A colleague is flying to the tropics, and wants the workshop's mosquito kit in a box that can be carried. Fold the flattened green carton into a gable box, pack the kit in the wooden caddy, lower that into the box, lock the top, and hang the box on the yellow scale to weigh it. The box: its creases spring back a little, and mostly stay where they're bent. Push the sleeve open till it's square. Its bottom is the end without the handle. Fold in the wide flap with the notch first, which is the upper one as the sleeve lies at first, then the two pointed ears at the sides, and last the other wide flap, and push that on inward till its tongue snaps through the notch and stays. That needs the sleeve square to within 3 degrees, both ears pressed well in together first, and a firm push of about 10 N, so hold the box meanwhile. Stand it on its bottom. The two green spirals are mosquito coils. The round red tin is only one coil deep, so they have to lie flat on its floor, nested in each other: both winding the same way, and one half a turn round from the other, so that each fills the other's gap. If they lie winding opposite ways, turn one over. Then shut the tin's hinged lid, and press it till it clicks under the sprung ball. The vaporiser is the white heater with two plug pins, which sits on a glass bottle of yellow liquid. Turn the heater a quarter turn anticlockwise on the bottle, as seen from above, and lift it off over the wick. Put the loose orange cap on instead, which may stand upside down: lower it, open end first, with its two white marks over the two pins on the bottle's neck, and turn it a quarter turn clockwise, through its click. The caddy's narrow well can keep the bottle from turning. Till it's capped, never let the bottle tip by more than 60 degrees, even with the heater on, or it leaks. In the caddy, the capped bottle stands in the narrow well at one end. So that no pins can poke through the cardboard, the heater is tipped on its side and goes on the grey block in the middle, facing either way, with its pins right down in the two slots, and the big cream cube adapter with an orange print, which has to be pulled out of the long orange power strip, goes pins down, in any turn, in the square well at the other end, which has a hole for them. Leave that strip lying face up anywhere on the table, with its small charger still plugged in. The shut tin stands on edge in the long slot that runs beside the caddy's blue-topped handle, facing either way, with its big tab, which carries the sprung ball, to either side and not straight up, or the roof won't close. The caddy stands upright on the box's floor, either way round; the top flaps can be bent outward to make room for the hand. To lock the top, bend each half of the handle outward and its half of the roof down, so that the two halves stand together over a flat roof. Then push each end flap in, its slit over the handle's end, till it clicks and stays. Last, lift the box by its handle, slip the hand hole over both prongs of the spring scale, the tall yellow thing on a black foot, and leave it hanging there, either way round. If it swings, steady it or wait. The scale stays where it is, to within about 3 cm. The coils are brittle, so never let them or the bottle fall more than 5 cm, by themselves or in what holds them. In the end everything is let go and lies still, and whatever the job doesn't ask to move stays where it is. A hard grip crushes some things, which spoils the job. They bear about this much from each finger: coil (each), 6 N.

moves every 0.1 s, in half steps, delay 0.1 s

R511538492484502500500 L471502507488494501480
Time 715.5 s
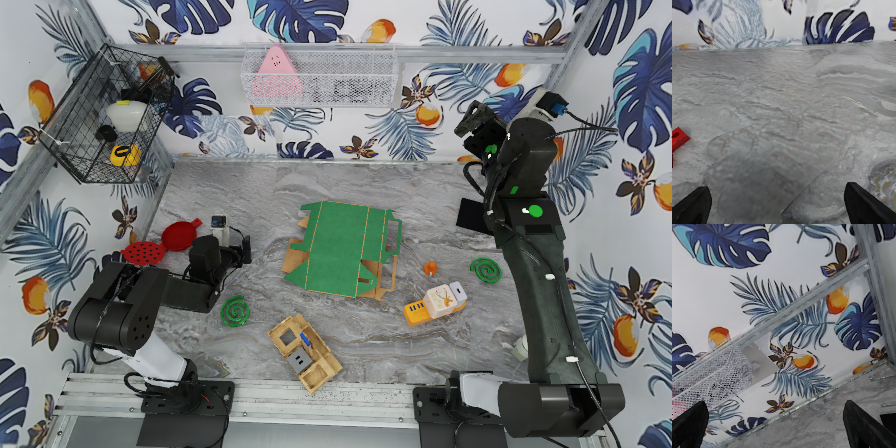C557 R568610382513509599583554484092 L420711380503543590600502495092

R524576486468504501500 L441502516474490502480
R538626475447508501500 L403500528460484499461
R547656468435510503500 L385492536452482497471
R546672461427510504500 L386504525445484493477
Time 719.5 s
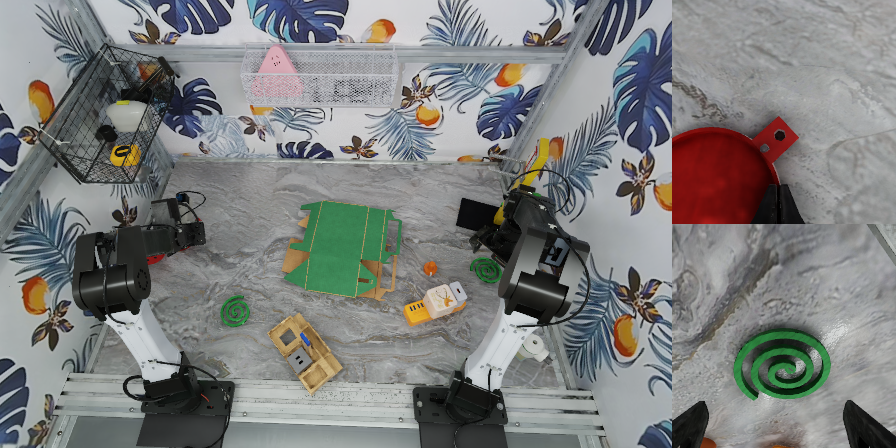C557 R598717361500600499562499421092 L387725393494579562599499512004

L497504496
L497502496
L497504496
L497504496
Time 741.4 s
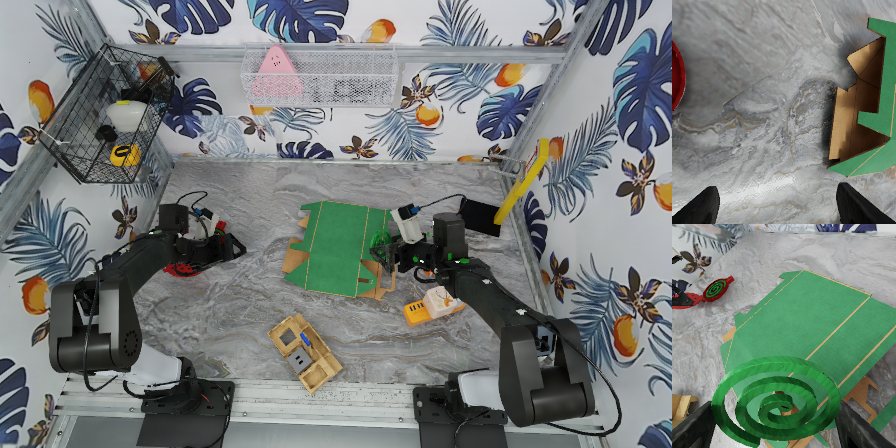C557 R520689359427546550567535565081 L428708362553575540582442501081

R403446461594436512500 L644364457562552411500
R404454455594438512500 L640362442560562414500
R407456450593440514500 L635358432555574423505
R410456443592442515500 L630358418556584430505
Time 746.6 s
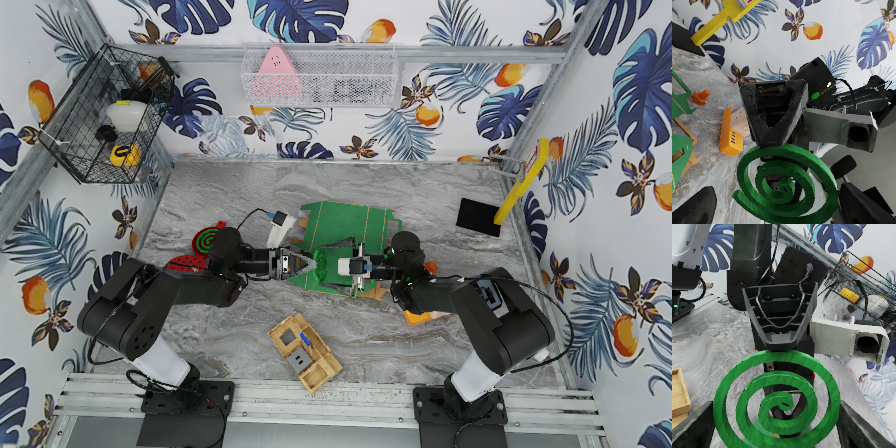C557 R485677339400501504503453588081 L484678342600499497497416446085

R500490496501500503500 L469490477504506497500
R499482488500498504500 L481478472505508496500
R500466479501496507500 L490460463507510492500
R502452471501496512500 L495450459507510490500
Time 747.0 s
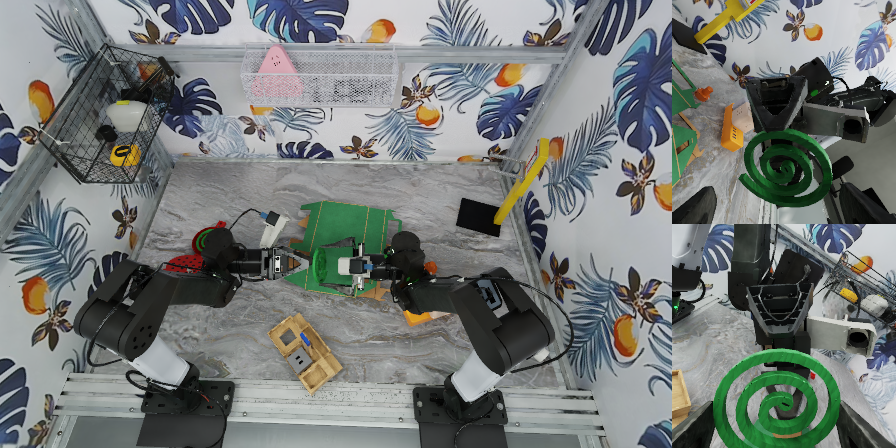C557 R485677339400501504503454589081 L481678342600498496496415447085

R500434462503494515500 L495442454506510489500
R501426455504492518500 L497438451506510489500
R501428455505490516500 L498438449504512488500
R503434456503490515500 L499442452503512490500
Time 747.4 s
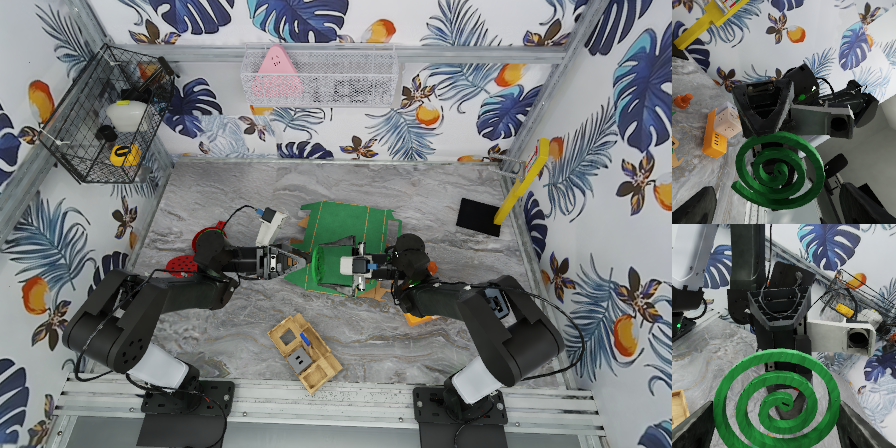C557 R485669335400495501504453588081 L481669338599493493490417445085

R503446461501492512500 L497456460501510494500
R503456465499494511500 L497464464501508494500
R504472472499496506500 L496478473502506496500
R503484481 L497488480
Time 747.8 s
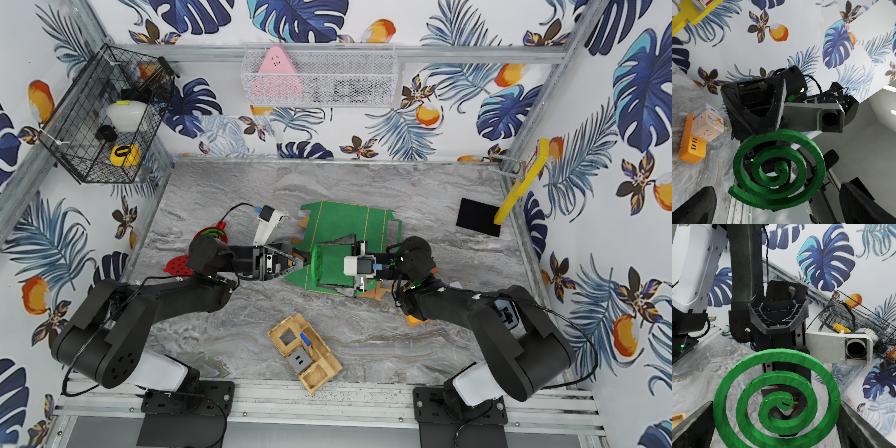C557 R485662331401489498503452588081 L481662334599489489485418445085

R503490486 L497494485
R502492488 L497494485
R502494488 L497494485
R502494488 L495494484
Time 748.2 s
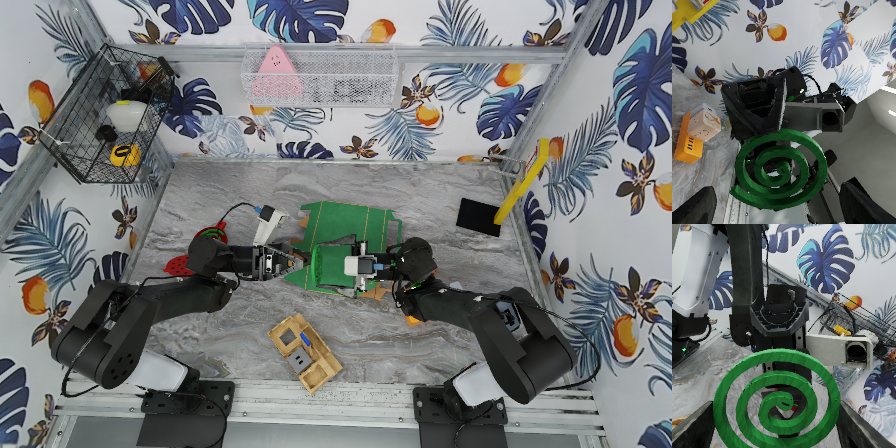C557 R485661330401488497503453588081 L481661333599488489484417446085

R503494490 L496498486
R501494494 L497502489
L498506495
L499504497
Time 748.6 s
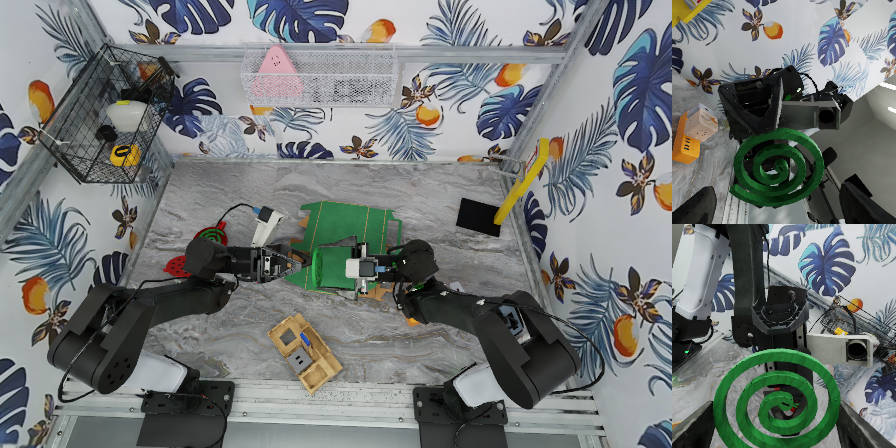C557 R485660329401488497503453588081 L481661332599488488483418445085

hold
hold
hold
L508500498
L514498494503498499500
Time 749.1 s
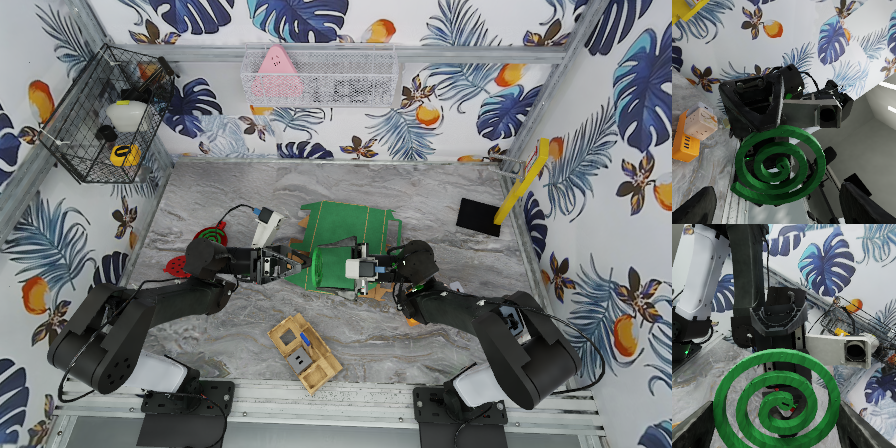C557 R485660329401488497503453588081 L481661331598488487483418445085

L519498494
L518498501503494499500
L513502509501492498500
L510504515500492500500
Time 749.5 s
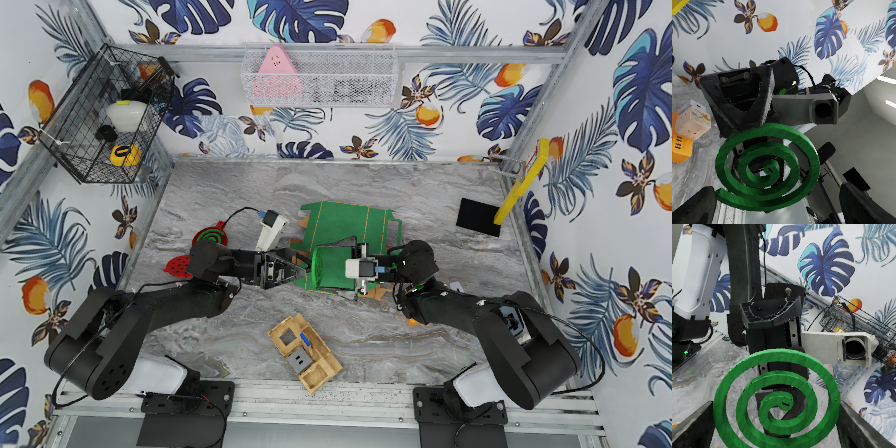C557 R485660329401488497503453588081 L483660328598488484481419444085

L510502515500492500500
L513502514498492499500
L516500513500492500500
L515498515500492500500
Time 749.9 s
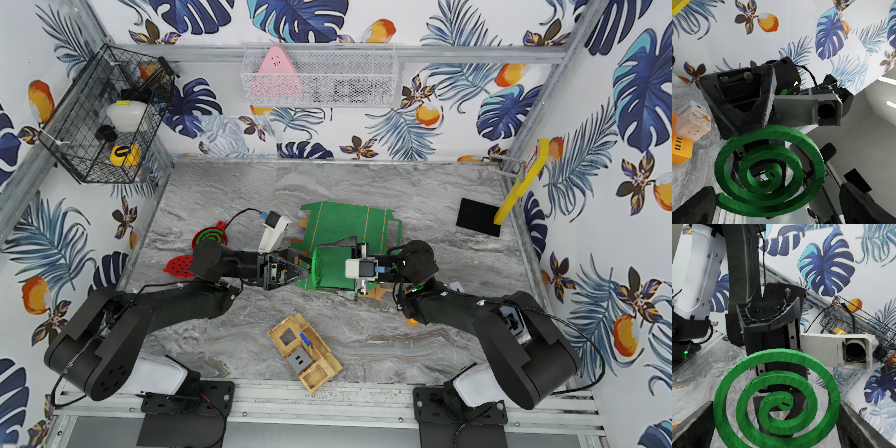C557 R485660329401488497503453588081 L485660328598488485482419444085

L515498515500492500500
L510494515501494498500
L508492515503494499500
L505492516503494499500
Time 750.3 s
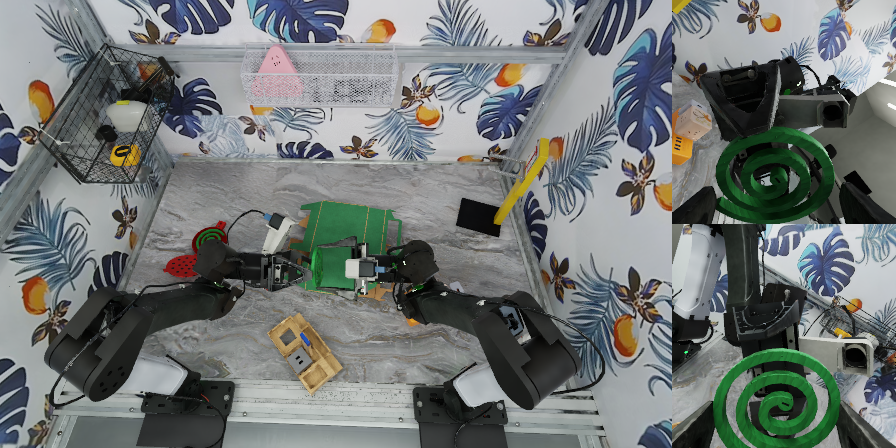C557 R485660329401488497503453588081 L486661328598489486483419444085

L506492514503494499500
L506490514504494497500
L504488514504494497500
L504488514
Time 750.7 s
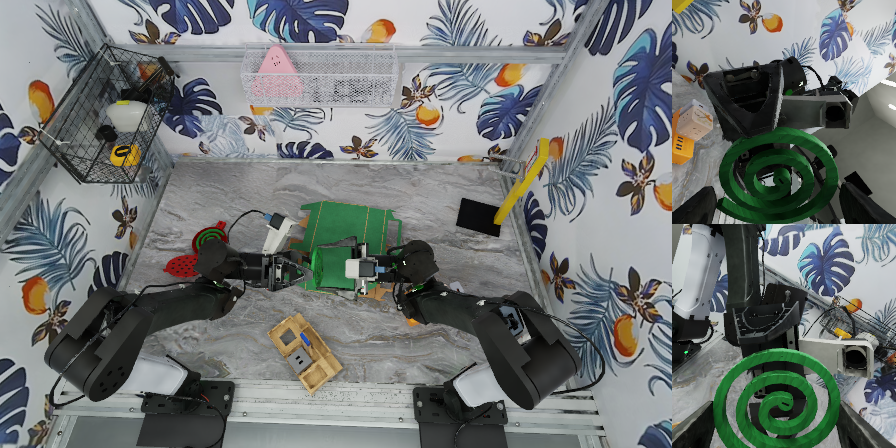C557 R485660329401488497503453588081 L487661328598489487483419444085

L501492510
L502498505
hold
hold
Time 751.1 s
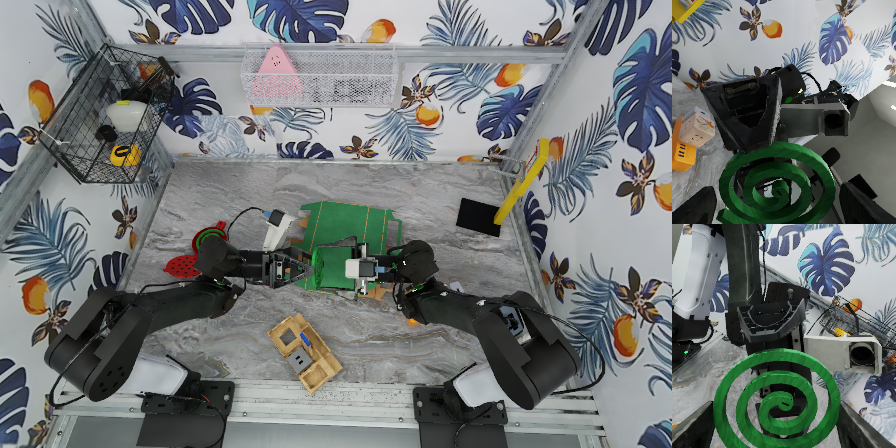C557 R485660329401488497503453588081 L487660330599488488484420443085

hold
hold
L498502499500502500485
L497502501499502502485
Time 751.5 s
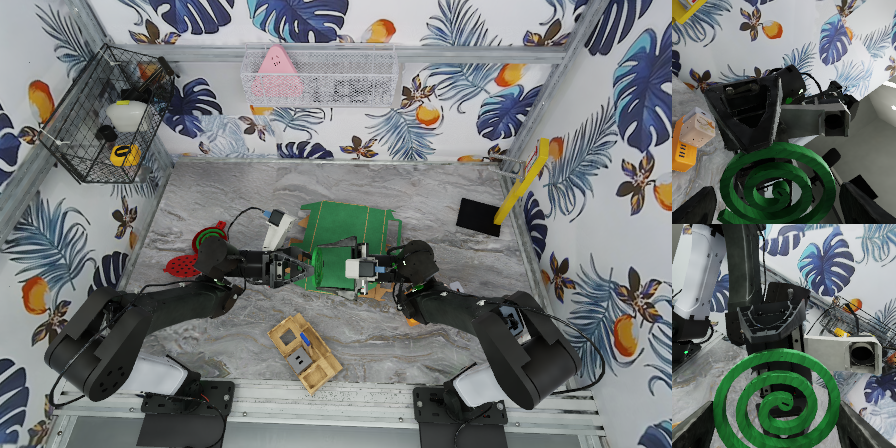C557 R485660329401488497503453588081 L487660330599488489484420443082

L498502499500502500491
hold
hold
hold
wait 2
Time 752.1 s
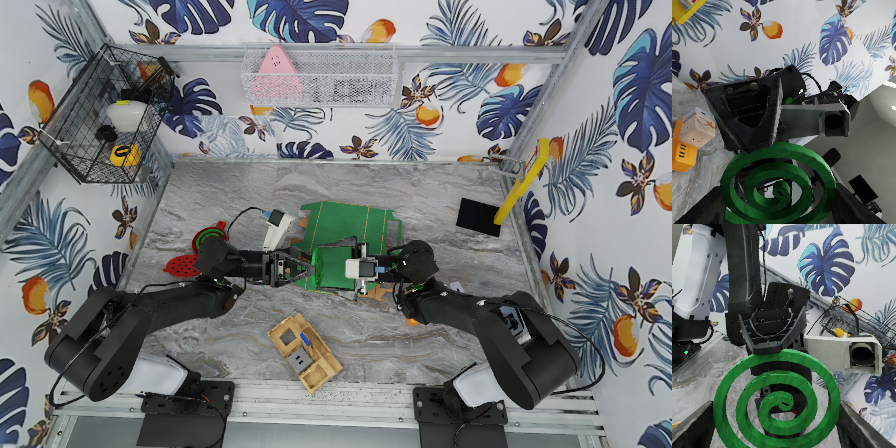C557 R485660329401488497503453588081 L487660330599488489484420443072

hold
hold
hold
hold
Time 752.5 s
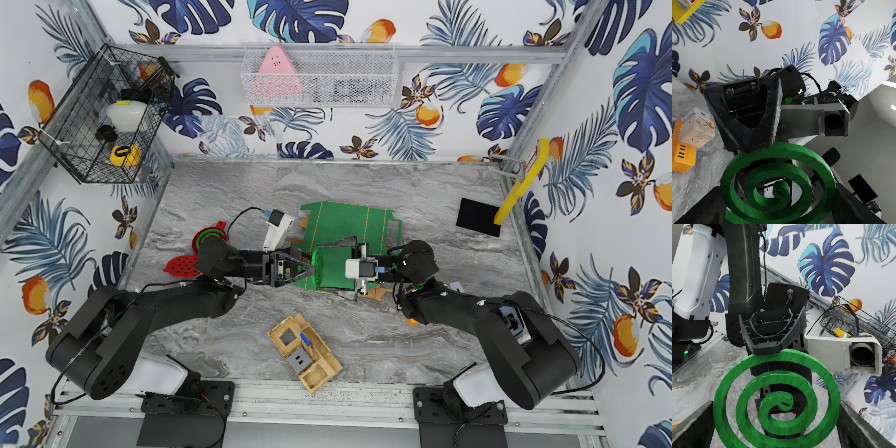C557 R485660329401488497503453588081 L487660330599488488483420443072

R502502501500500500510
R502500501500500500510
R502500501500500500506
hold
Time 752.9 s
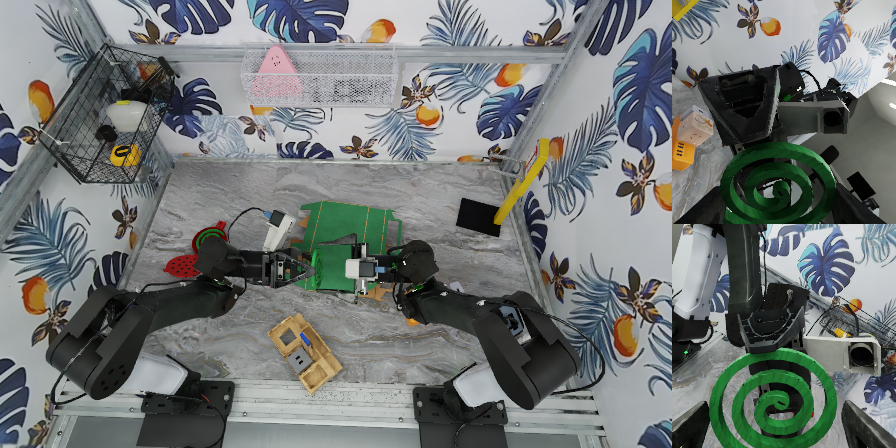C557 R485660329401488497503453588090 L487660329598488487483420443072

R506502501
R511502501
R516504500
R521504500
R543504500
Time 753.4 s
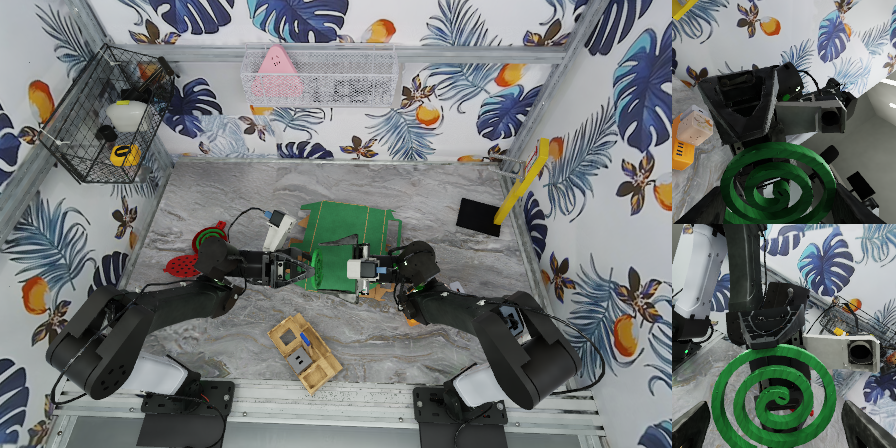C557 R486660329401488497504453588090 L487660329598488487483420443072

R564504498
R587510499478510504500 L477538531487478516500
R596514495454520505500 L453576559477458531500
R594516494430532508500 L423596575474442540500
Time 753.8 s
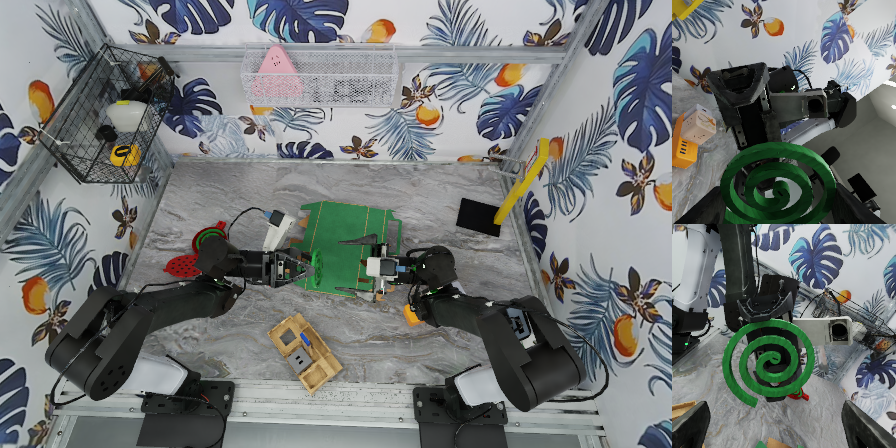C557 R497663331401487505510458590090 L486662331599491491487418444072

R591514499416540509500 L408604573474436548500
R587520511403548511496 L402608568475438550500
R588538522390552514500 L402610561474440552500
R590558528380556517495 L399608557474446556500
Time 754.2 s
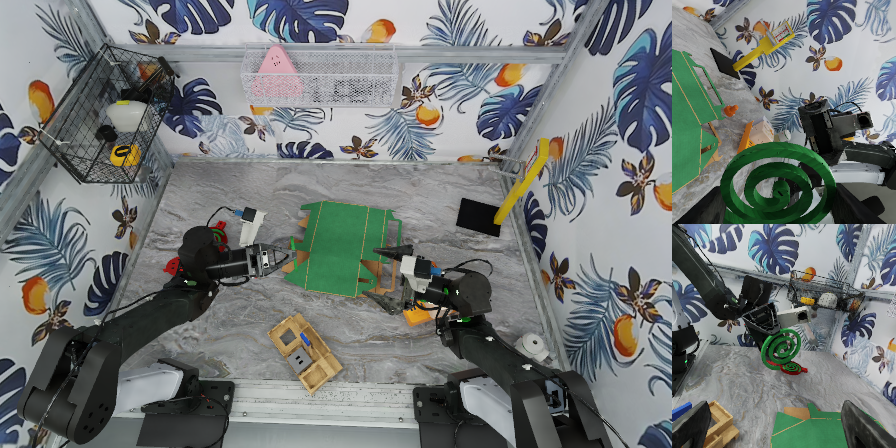C557 R513661328405486529531488594088 L471672344596510525521414453072

R593576530373558520500 L396598553475450559500
R593586525369560525500 L395582552479458564500
R594588519371562528500 L393574547480464567500
R596580511376566533500 L390576543474470570500
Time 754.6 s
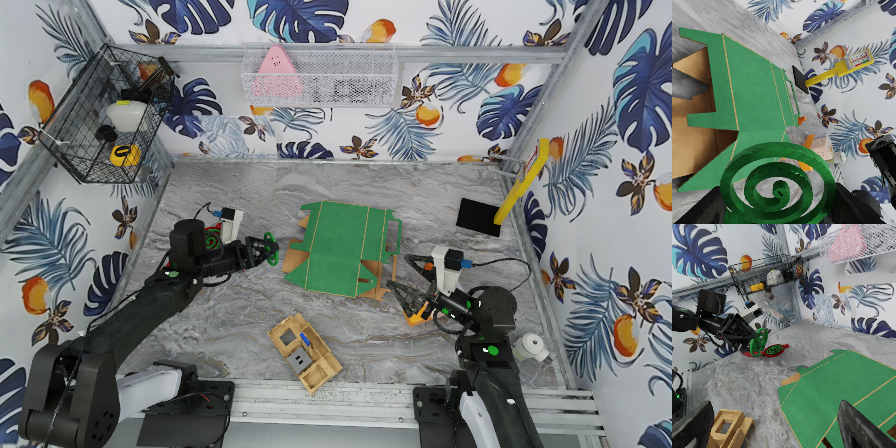C557 R528664330420498560556533576085 L454684355579538547554420473072

R598570500385568536500 L389584538467474571500
R596566490391568539494 L385584531461480572500
R594564482396570542494 L385580524458486573500
R591558474403572541495 L383574519452494572500
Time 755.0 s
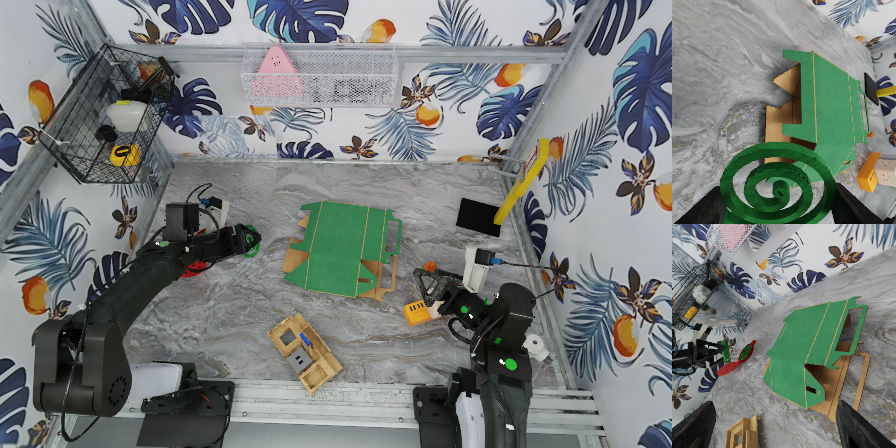C557 R544672333446524581566571524081 L438694366554567550580441493072

R589556470409572542500 L383570514449498570500
R588554468414576542500 L383570507442506566500
R586550467418578542500 L383568498436510563500
R585544464422580540500 L385562499434514560500
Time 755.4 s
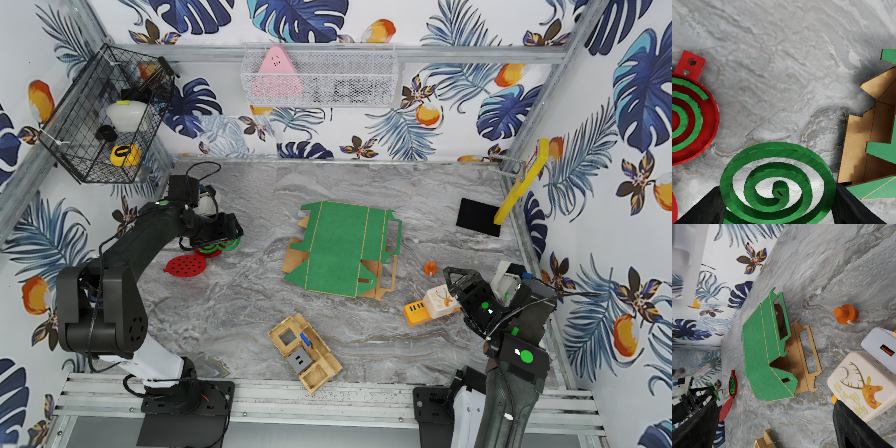C557 R560679330471551581548581466078 L420703375527590534595470506072

R588538463426584537500 L386556500431516556500
R590536460429588535500 L402556509444514545500
R589534457431590531500 L417558514453510536500
R590534455432594529500 L447558497469506520500
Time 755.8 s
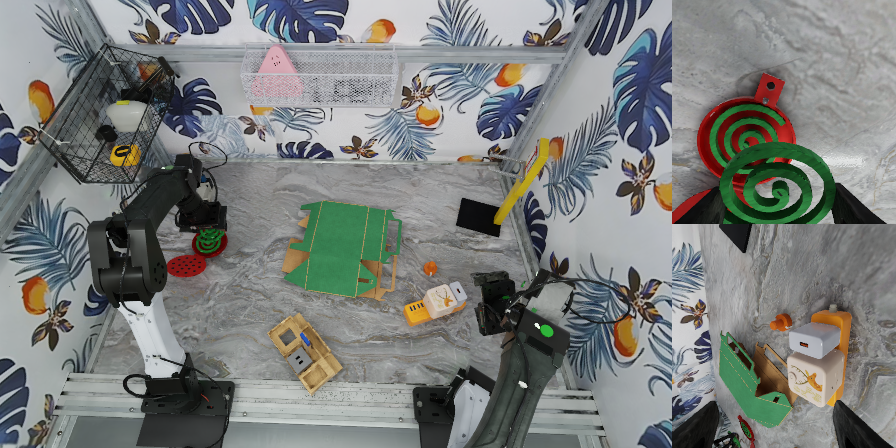C557 R574685326490575565510566425078 L405711384504599511600496505072

R591532454433594528500 L474554488482504508500
R592530452432596525495 L489534474487502502500
R589528448433596523495 L496522469486502501500
R582524449437592520500 L498516470486502501500
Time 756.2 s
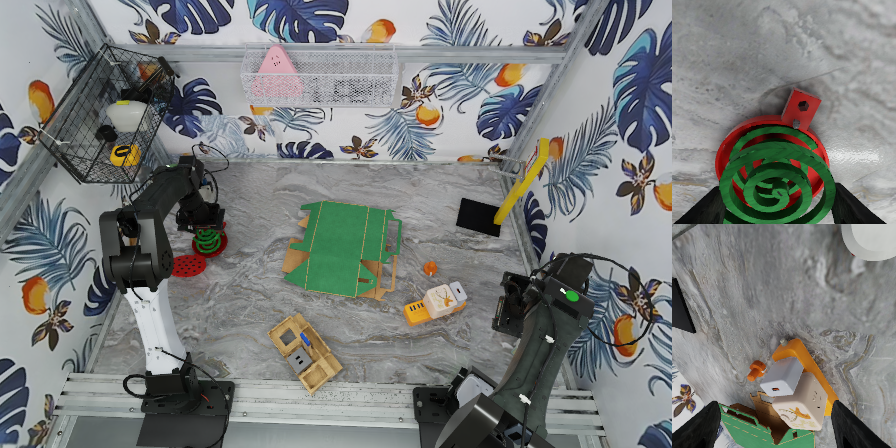C557 R588691321501593537464535414075 L400718387498600505600501504072

R576524448438590519500 L497516471487500500500
R558514452449574514500 L498516470487500500500
R544510456456560510500 L498516470487500500500
R522504464470540509500 L498516470487500500500
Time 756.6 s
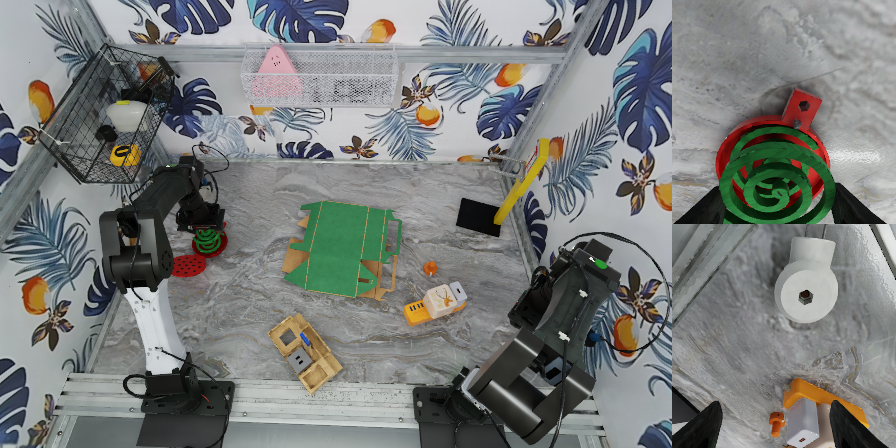C557 R600695317501599510429508430074 L400718387498600505600502504072

R506498472479524505500 L498516470487500500500
R499496477486512504500 L498514474488500501500
R495494479488506505500 L497510480491500500500
R495494484491504504500 L499506486493502501500
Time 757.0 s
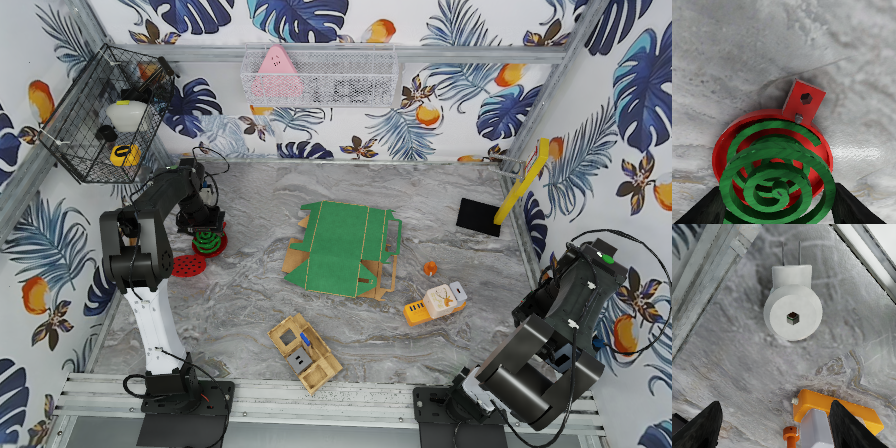C557 R602696315501600503421503439074 L400719385498600502600502504072

R495494484491504504500 L499504490
R496496486491502504500 L500502496
R497500489494502503500
R497500494
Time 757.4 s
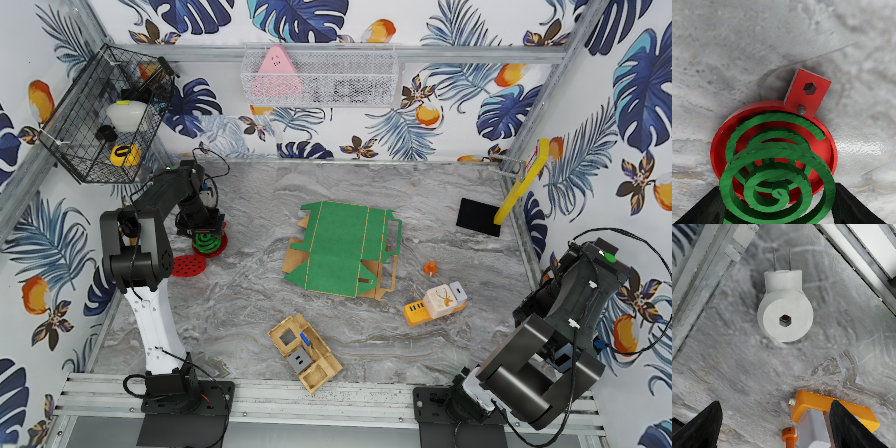C557 R602695314500600500420500440074 L400720383498600499600502503072

R497500496
hold
hold
hold
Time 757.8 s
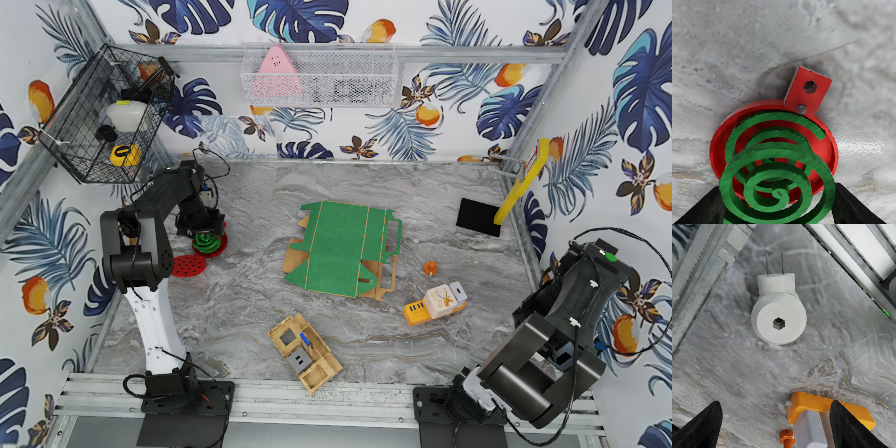C557 R602695313499600499420498440074 L400720383498600499600502503071

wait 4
L501508503
L501516503
L501522503
L502524501503498499500
L501526498
L500524500
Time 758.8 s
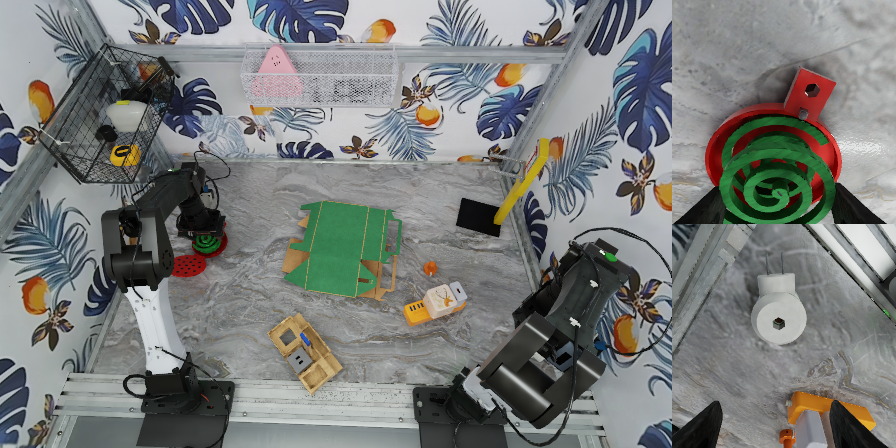C557 R602695313499600499420498440074 L400722383498600499600502503071

L501518503
L502516505
L502518501
L501516498
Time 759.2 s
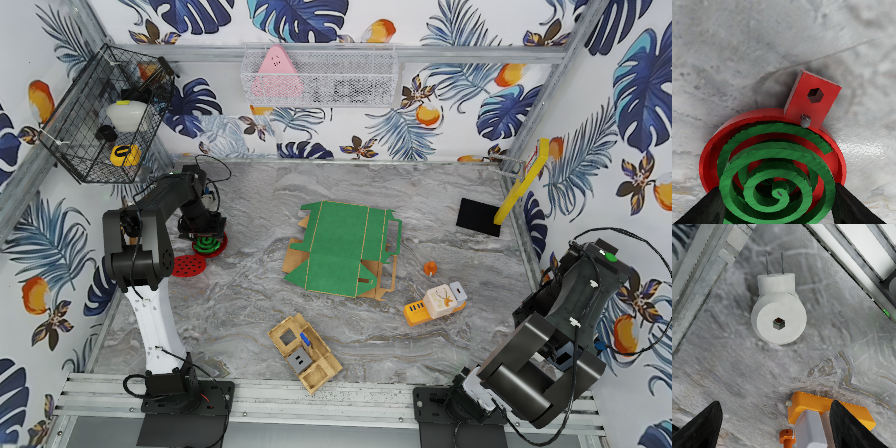C557 R602695313499600499420498440074 L400724383498600500600502503071

L501514498
L503510499
L503508499
L503508499
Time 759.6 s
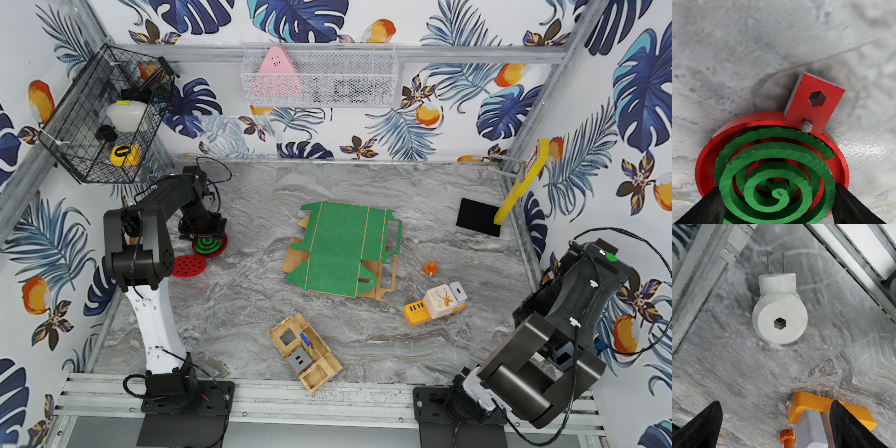C557 R602695313499600499420499440074 L400725383498600500600502503071

L501508498
L501506498
L501504498
hold
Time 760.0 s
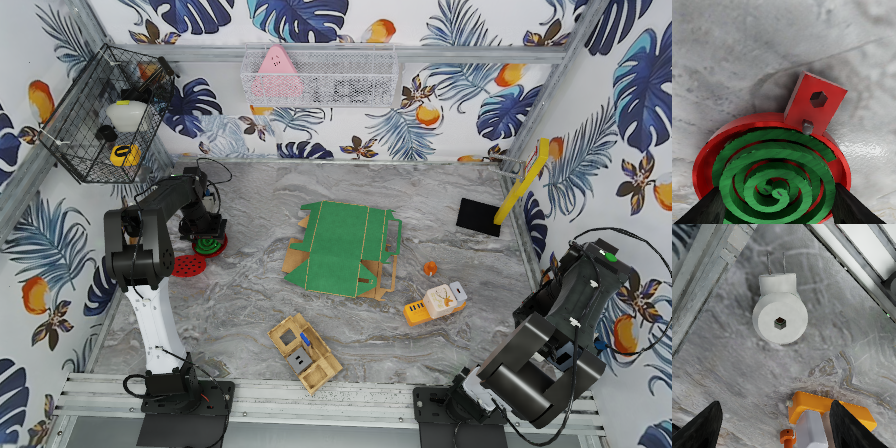C557 R602695313499600499420499440074 L400726383498600500600502503071

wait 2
L500504500
L500504500
L500504500
L500504500
L500504500500500500506
L500504500500500500506
hold
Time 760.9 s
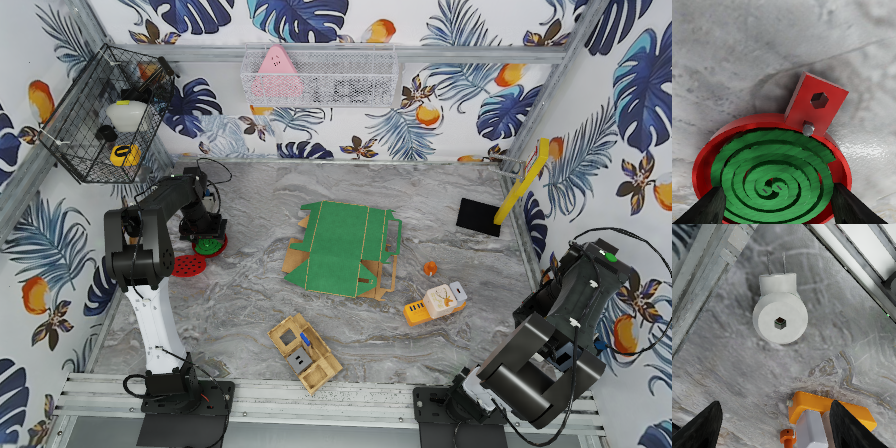C557 R602695313499600499420499440074 L400726383498600500600502504075

hold
L501484498
L501466498
L501456498
L500444500
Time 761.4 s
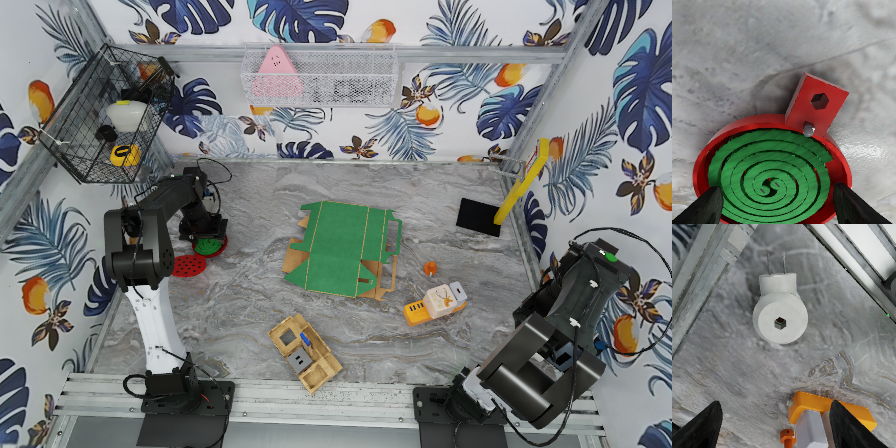C557 R602695313499600499420499440074 L400726383498600500600502504076

L500446504
L501452507
L501458507
L501460507
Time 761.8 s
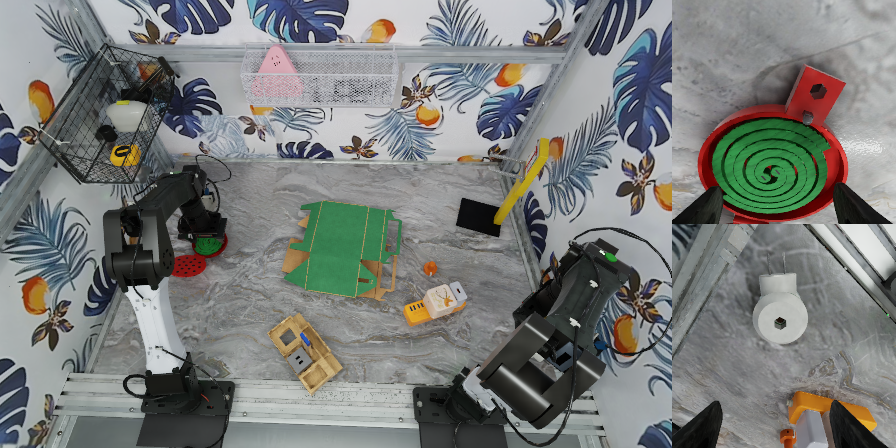C557 R602695313499600499420499440074 L400724382498600498600502504077

L500460509
L499460511506500501500
L499464511506500501500
L501470507
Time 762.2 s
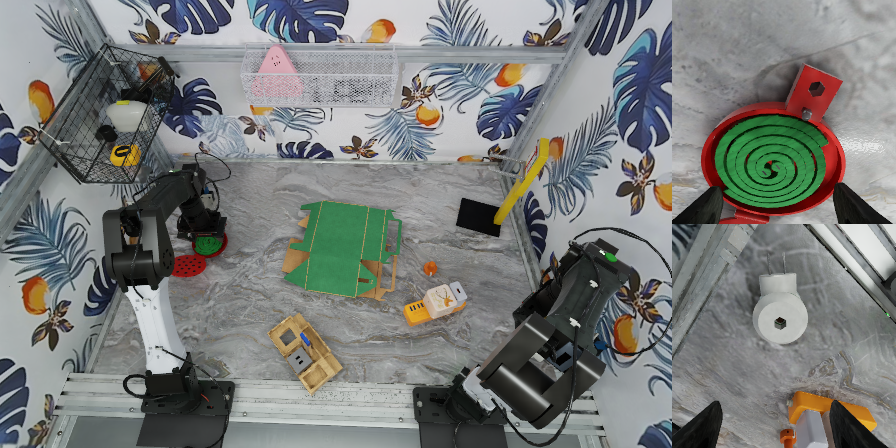C557 R602695313499600499420499440074 L400722382498600498600502504077

L501478503
L499486502
L499494502
hold
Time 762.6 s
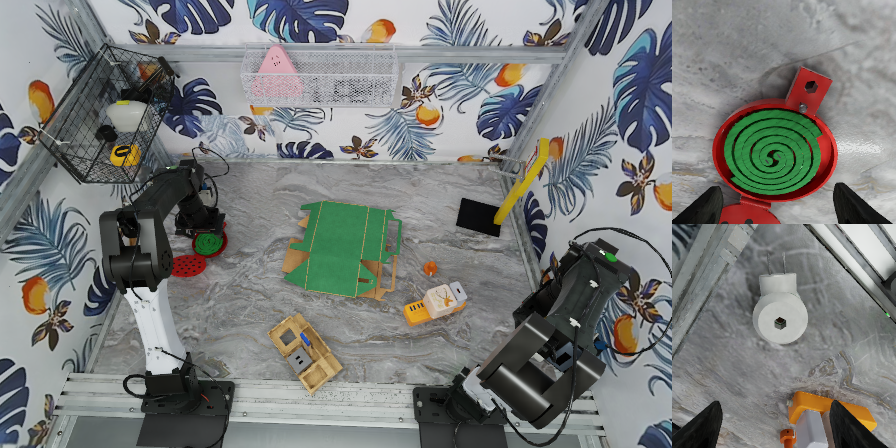C557 R602695313499600499420499440074 L400719383498600500600502504077

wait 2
R516522479500498500500 L499464502
R530542457500496500500 L500424500
R537558447 L496390470506504494490
R539560453501490498500 L490376433509508487490
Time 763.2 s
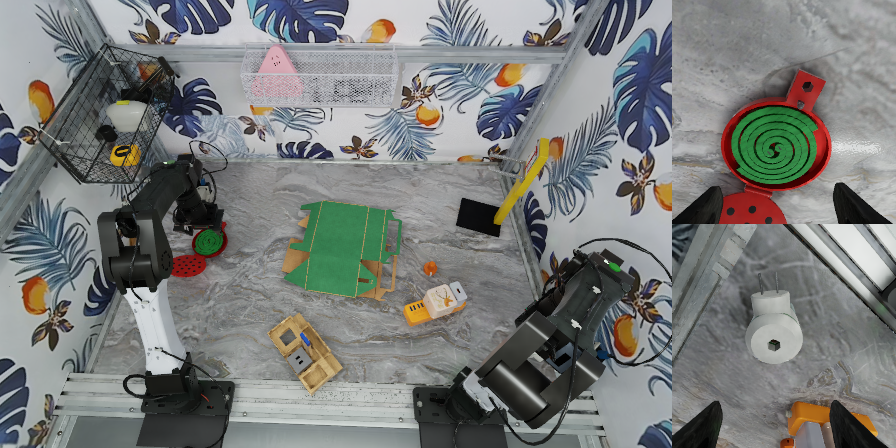C557 R604699308498600498418497443074 L400713384498600501600502504075

R531554480503486495500 L482414377514514478476
R522552496503486495500 L477462344518518471481
R517552507502490496500 L478506334527528467465
R515552506502492496500 L482518356543536466474
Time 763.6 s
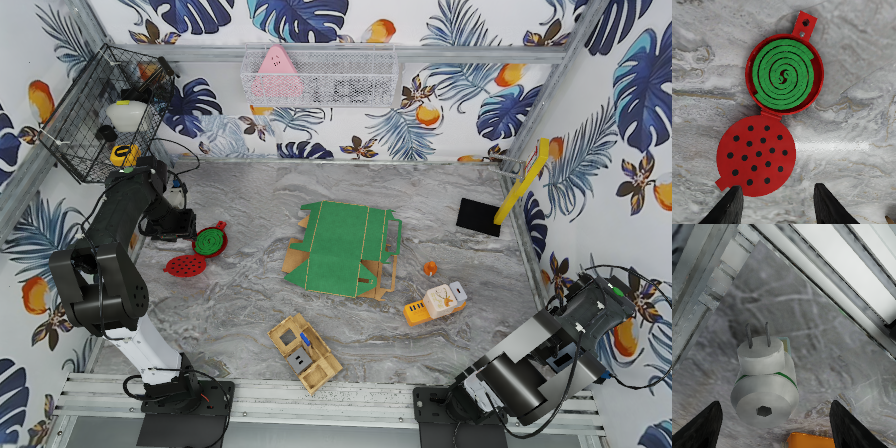C557 R606708303498600498419498441074 L395697363507599510600493502043

R512536507501494498500 L476512401568544475469
R511520506 L472504433586552483482
R511508506 L463510489598556499486
R507506504 L456520526601558511500
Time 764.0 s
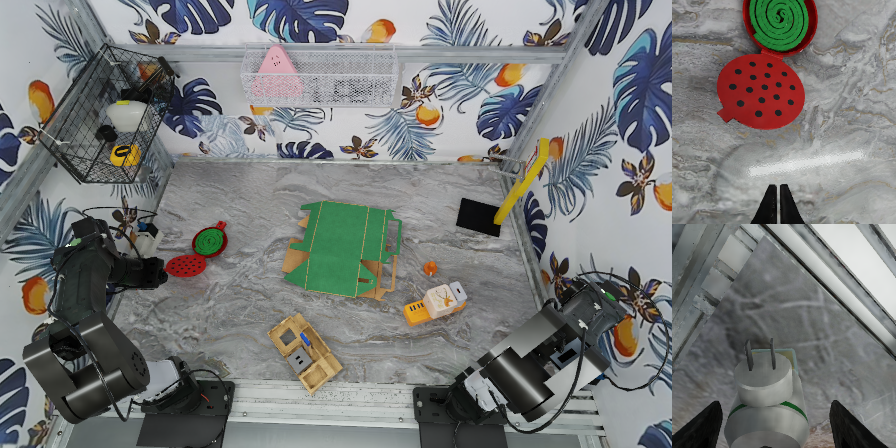C557 R607713303499600499420499440074 L388698340520591536598482490002

R504506502 L473560547579548513500
R502506501 L488590548557538512500
R502506501 L505584555536528508500
L508560561527518508500
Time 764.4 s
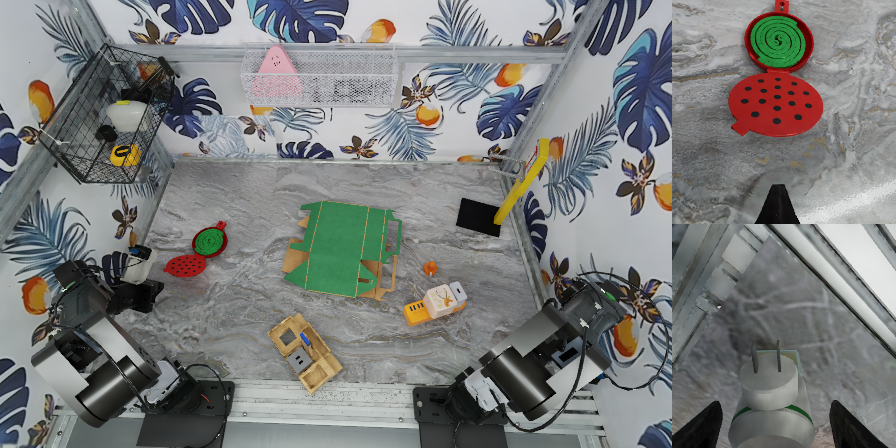C557 R608713304499600499421499439074 L384710341526578558595490471000

L505522555523512508500
L504506539518508505500
L503504520512504499500
L510510510507504495500
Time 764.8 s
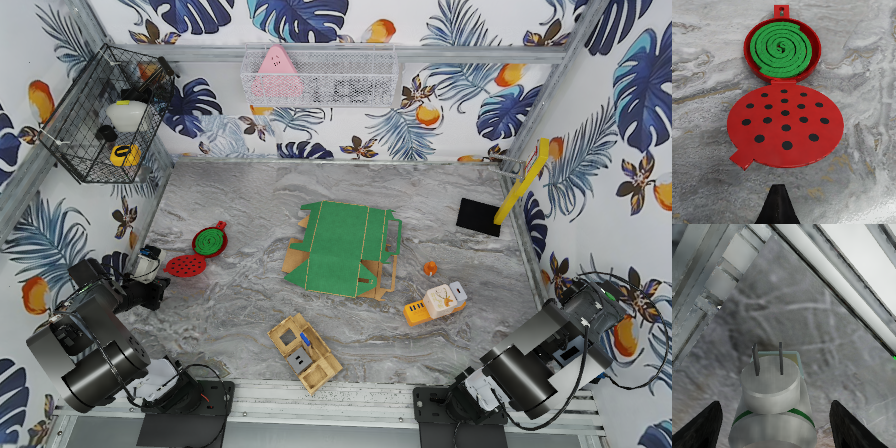C557 R608714304499600499421498438074 L383713348524574563594499465000

L513512505504506493500
L516514504504506493500
L515512501502504492500
L511508501503504495500
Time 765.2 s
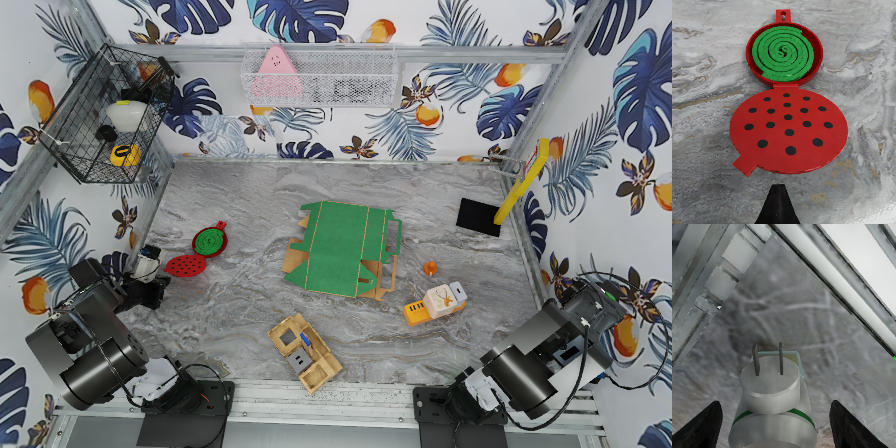C557 R608714304499600499421498438074 L384714348525573564594498465000

L505502503
hold
hold
hold
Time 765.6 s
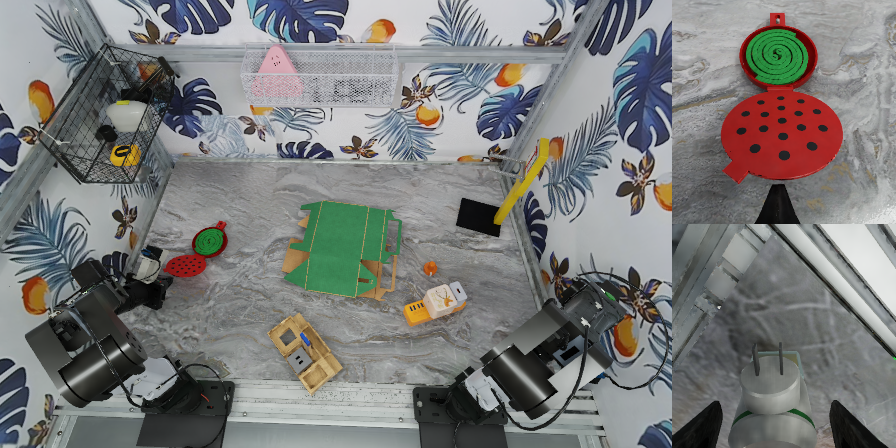C557 R608714304499600499421498438074 L385715349527571564593497463000

hold
hold
R500498500500500500464 L505498507
R500498500500500500464 L508494518
R500498500500500500481 L511486526
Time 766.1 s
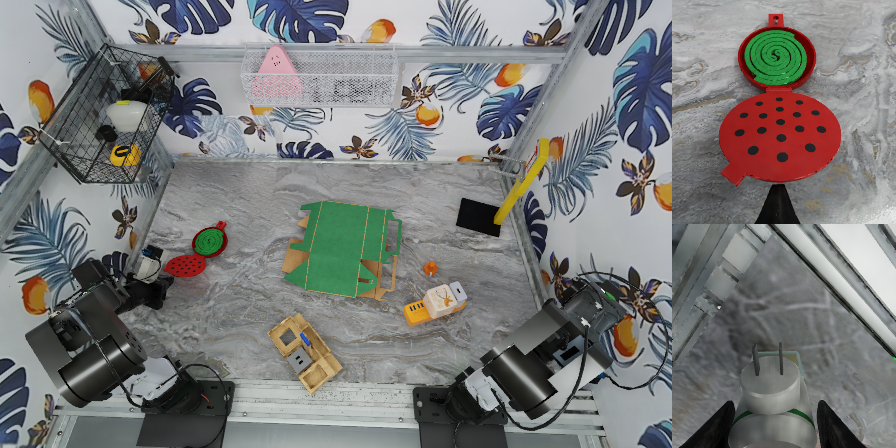C557 R608714304499600499421498438052 L386715349528571564593497462000

R500498500500500500490 L504480531
R500498500500500500490 L496470537500494504500
R500498500500500500490 L490460540501494507500
R500462500 L488454543497492510500
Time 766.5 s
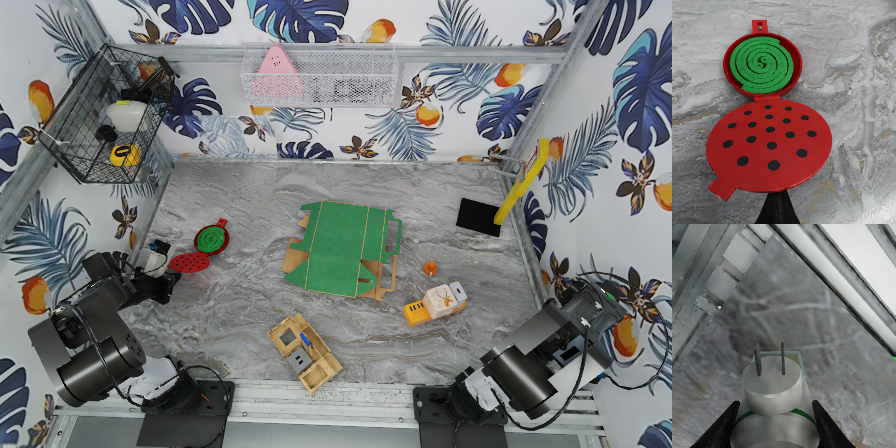C557 R608714304499600499421499438048 L390713353532571563592494460000

R500426500 L491452543495492509500
R488390509501490498490 L495454547488492509500
R472372514501480498490 L497456548483490511500
R428386529500452500490 L501464553476490514500
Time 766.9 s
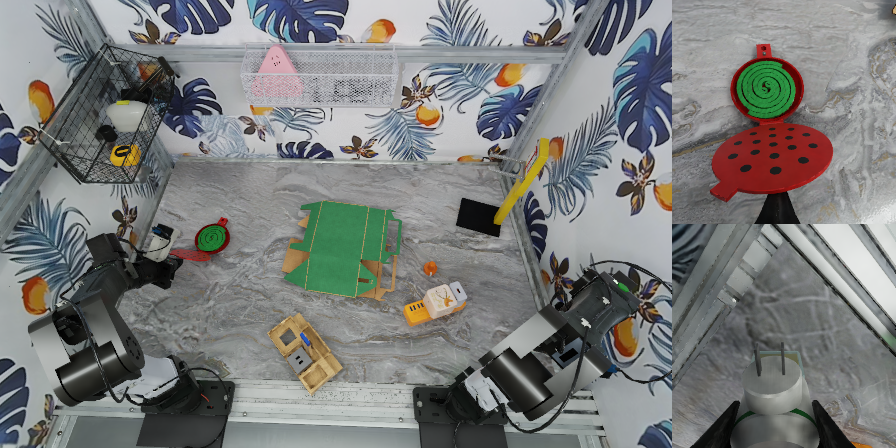C557 R609703306500600500422500437048 L392707360531573562591496459000

R391406541495428504490 L502474551472488514500
R366430546493410505490 L503486554465488518500
R365438543493406505490 L503494554461488518500
R370448535496404503490 L502502556459488521500
